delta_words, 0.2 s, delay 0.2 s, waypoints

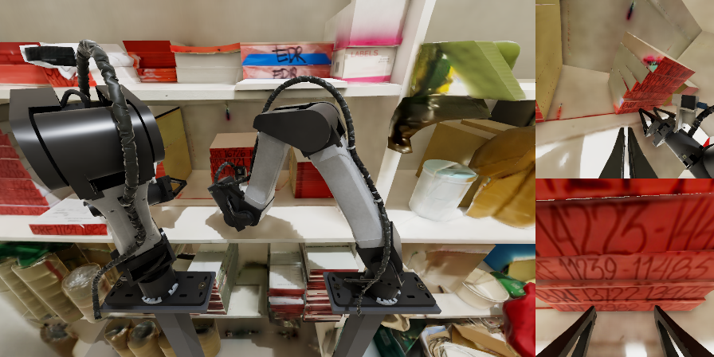R -85 391 575, 0 28 96, 100 2 -1, 74. L -258 306 508, 45 22 86, 84 -43 -33, 6. Camera 430, 0 49 87, 100 0 0

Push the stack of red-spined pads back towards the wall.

R down 12 away 1 tipnear 1 tipright 1 open 1 L away 1 tipaway 0 open 1
